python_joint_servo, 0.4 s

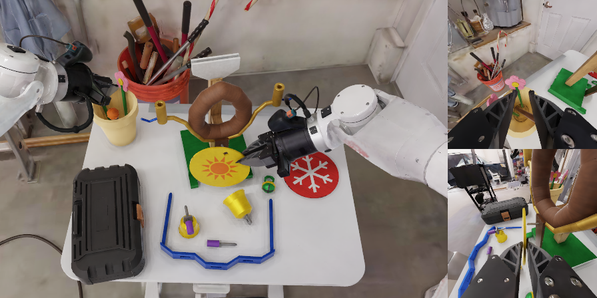R joints -1 -47 -28 -68 73 -6 58, 478 -74 128, -3 83 -55, 99 -5 -13, 4. L joints 1 -39 10 -73 -79 29 -20, 625 204 184, 57 -46 -68, -63 -78 1, 27. Camera 7 -15 868, 56 -3 -83, -1 -100 3
right.servo_j([-0.013, -0.815, -0.495, -1.188, 1.279, -0.103, 1.013])
right.gripper.move(0.004)
left.servo_j([0.024, -0.674, 0.176, -1.279, -1.384, 0.506, -0.340])
left.gripper.move(0.027)

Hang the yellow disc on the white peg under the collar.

right.servo_j([-0.024, -0.853, -0.492, -1.129, 1.281, -0.112, 1.034])
right.gripper.move(0.000)
left.gripper.move(0.028)
